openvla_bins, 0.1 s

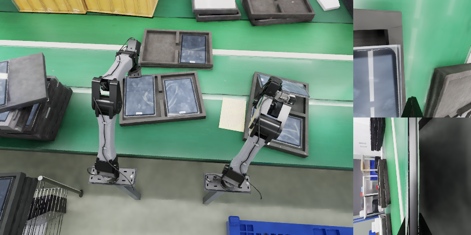R 519 -154 1076, 64 -37 68, -15 80 58, 9. L -223 -253 1140, -7 3 100, -9 -100 3, 0. Camera 963, 1 -47 -88

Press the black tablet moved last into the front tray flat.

124 138 139 118 121 130 0 128 133 128 124 127 129 0
